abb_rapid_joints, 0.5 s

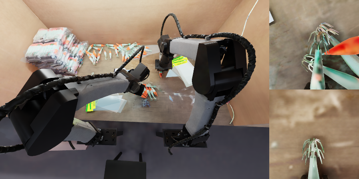R joints 12 122 87 -49 2 14, 414 -145 14, 12 -1 -99, -3 -100 0, 19. L joints -41 97 53 -29 -5 -17, 267 18 23, 27 -12 -95, -39 -92 1, 14. Camera 29 6 568, 40 4 -91, 2 -100 -4
T_ROB_R: MoveAbsJ [12.2,121.6,86.8,-48.6,1.7,13.6], vmax, fine, tool0;
T_ROB_R: g_MoveTo 18.7;
T_ROB_L: MoveAbsJ [-40.5,97.4,53.1,-29.2,-4.7,-17.1], vmax, fine, tool0;
T_ROB_L: g_MoveTo 14.4;

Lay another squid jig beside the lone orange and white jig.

T_ROB_R: MoveAbsJ [12.3,120.1,92.9,-56.2,1.6,13.2], vmax, fine, tool0;
T_ROB_R: g_MoveTo 17.2;
T_ROB_L: MoveAbsJ [-38.7,91.3,59.9,-41.9,-4.7,-16.1], vmax, fine, tool0;
T_ROB_L: g_MoveTo 7.2;
